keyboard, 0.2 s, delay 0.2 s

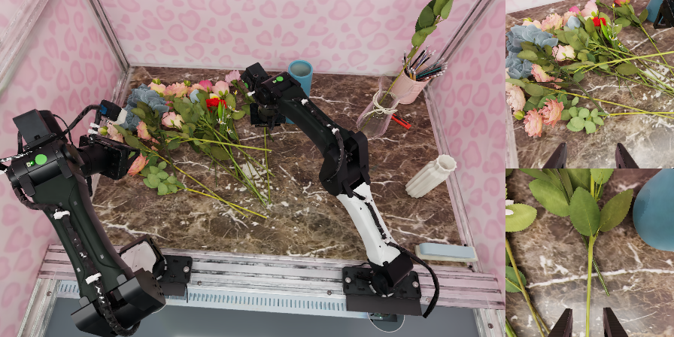R 40 782 564, -3 95 31, 100 1 6, 27. L -284 592 351, 29 72 63, 92 -1 -40, 41. Camera 871, 0 89 46, 100 0 0

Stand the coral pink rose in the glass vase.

R> a1 f2 x1 L> x1
